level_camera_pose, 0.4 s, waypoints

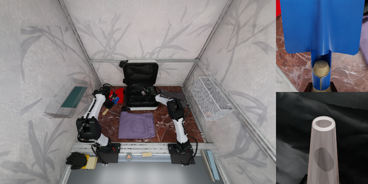R 91 844 640, -33 75 58, 89 4 45, 34. L -272 718 420, -8 99 13, 88 13 -47, 19. Camera 892, -1 77 64, 100 1 0
R523711410467575558589504545034 L432680355492599513588513453019

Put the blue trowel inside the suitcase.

R522717415468569564590501544024 L444677363495599514576513436000
